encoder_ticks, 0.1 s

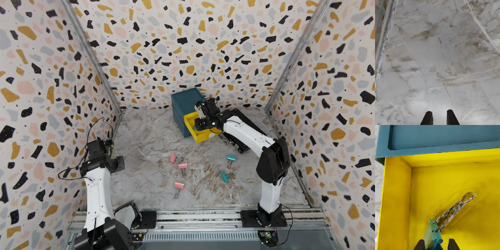R joints 34 112 102 -41 -1 13, 430 -10 209, 51 36 -78, 41 -90 -15, 20. L joints 26 57 48 -56 5 11, 214 397 163, 44 12 -89, 26 -97 0, 12. Camera -123 51 877, 64 0 -77, -1 -100 -1
2434,3325,3209,1580,2035,2197,20,2349,2691,2598,1416,2102,2168,12

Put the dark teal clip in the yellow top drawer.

2434,3322,3208,1587,2039,2199,3,2349,2691,2598,1416,2102,2168,10
